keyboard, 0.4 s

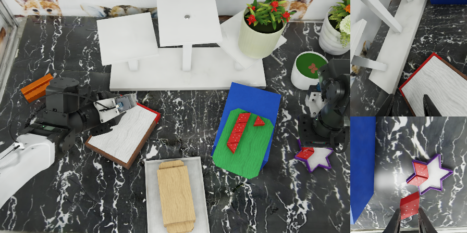R 321 736 289, 0 100 -2, 100 -1 -7, 24. L -150 728 392, 54 59 60, 33 51 -80, 39. Camera 836, -1 90 44, 100 1 0

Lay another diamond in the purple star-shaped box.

R> d24 f27 s18 k1 q7 x7
